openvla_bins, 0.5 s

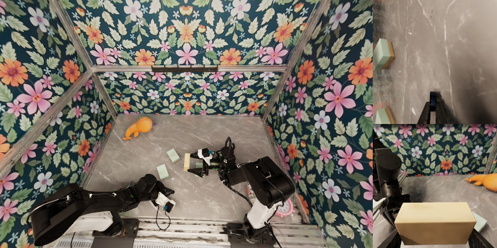R 21 194 762, -99 -1 11, 8 -73 68, 75. L -86 356 800, 69 22 68, -38 92 9, 7. Camera 853, -3 -67 -74

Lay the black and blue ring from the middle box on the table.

128 128 128 128 128 128 199 129 127 129 128 128 128 5
